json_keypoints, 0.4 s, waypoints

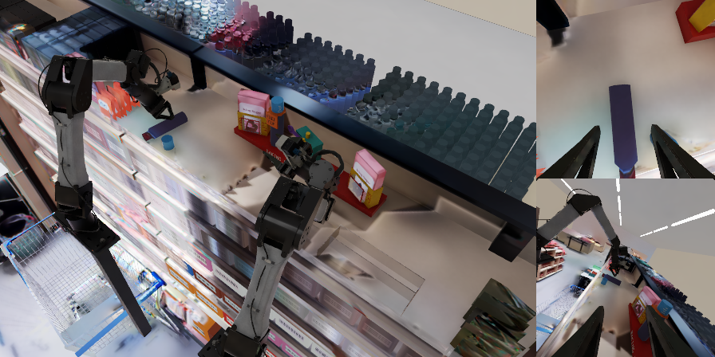R 423 -34 246, -2 99 12, 90 -4 44, 55. L 443 454 82, 48 -15 -87, -23 -97 4, 66. Camera -190 -532 1023, 50 42 -75, 64 -77 0
{"right": {"points": [424.9, -152.6, 231.4, 389.2, -32.1, 229.6, 456.5, -35.0, 262.7]}, "left": {"points": [385.8, 471.8, 186.4, 433.1, 412.1, 84.1, 452.9, 495.7, 80.7]}}

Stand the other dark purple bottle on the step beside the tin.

{"right": {"points": [424.7, -152.5, 231.5, 389.2, -31.9, 229.7, 456.3, -34.9, 262.8]}, "left": {"points": [378.6, 469.3, 177.8, 430.7, 417.0, 73.8, 443.8, 502.4, 73.3]}}
